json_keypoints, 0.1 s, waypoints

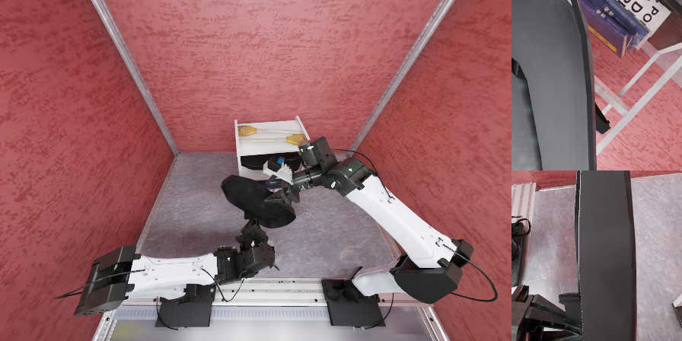R 240 13 345, 4 82 -57, 99 -9 -5, 63. L 208 58 196, 96 -15 -26, -7 73 -68, 4. Camera -52 59 797, 64 -1 -77, 0 -100 1
{"right": {"points": [234.3, -85.3, 413.1, 198.3, 16.9, 346.9, 281.0, 9.5, 342.8]}, "left": {"points": [93.6, 75.5, 226.3, 207.3, 66.3, 187.4, 209.0, 48.7, 203.9]}}

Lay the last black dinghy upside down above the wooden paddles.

{"right": {"points": [235.8, -68.6, 410.7, 203.7, 35.8, 345.4, 287.6, 26.7, 344.3]}, "left": {"points": [93.1, 75.2, 226.9, 206.8, 64.1, 188.7, 208.3, 49.6, 202.4]}}
